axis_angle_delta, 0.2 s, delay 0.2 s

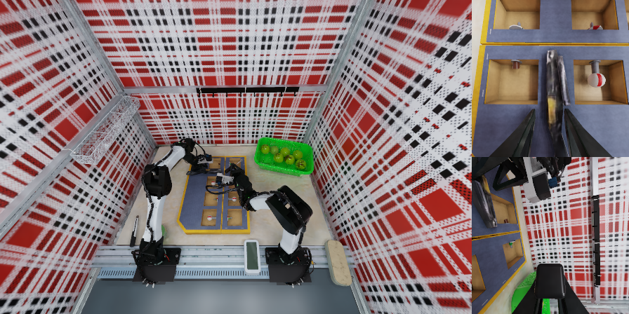R 405 -47 186, 95 32 -6, 10 -12 99, 16. L 477 133 66, 1 -55 -84, -100 1 -2, 42. Camera -123 -76 892, 65 1 -76, 0 -100 -1

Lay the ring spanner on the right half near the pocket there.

right position: 1.4 3.6 -0.9; rotation: -0.25 0.88 -0.39 1.3; gripper: 0.0
left position: -0.2 -0.3 4.4; rotation: -0.53 0.39 0.75 18.0; gripper: 4.2
